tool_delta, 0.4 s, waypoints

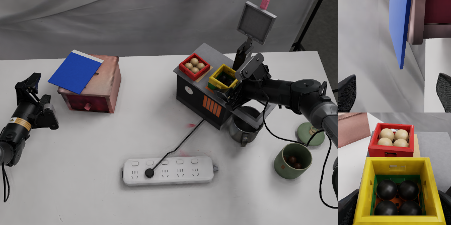R 154 676 492, -63 54 56, 66 -1 75, 75. L -368 728 510, 14 15 98, 0 99 -16, 85. Camera 847, 0 86 51, 100 0 0

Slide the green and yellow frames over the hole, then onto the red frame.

R498500500501500500482 L501502485488474491503
